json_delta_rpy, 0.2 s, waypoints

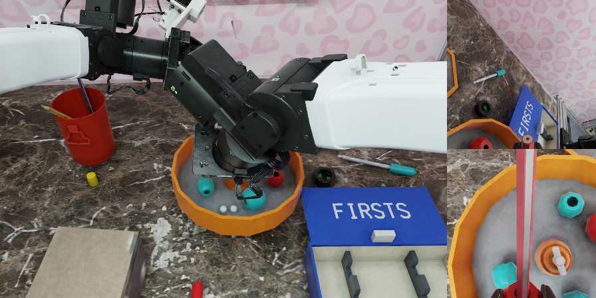R 336 -6 140, 60 12 -79, 1 -99 -15, 27. L 450 -11 218, 0 -98 -21, -62 -17 77, 6. Camera -56 19 543, 71 -4 -70, -6 -100 0

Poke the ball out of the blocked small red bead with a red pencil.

{"right": {"position": {"x": -2.6, "y": -1.2, "z": -1.9}, "rotation": {"roll": 0.0, "pitch": 0.5, "yaw": 0.5}, "grip": 0.16}, "left": {"grip": 0.00}}
